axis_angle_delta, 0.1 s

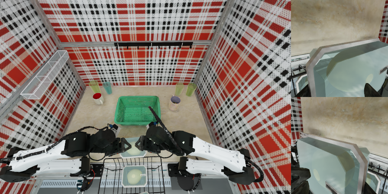R 76 -47 231, 15 66 -73, 3 -75 -66, 70. L 70 44 218, 16 -62 -77, 3 -77 63, 70. Camera -123 -72 866, 65 1 -76, 0 -100 -1

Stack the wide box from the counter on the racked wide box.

right position: -5.9 2.9 2.3; rotation: 0.83 0.21 -0.51 12.1; gripper: 6.9
left position: -5.6 -2.9 3.3; rotation: -0.97 0.03 0.22 11.2; gripper: 6.9
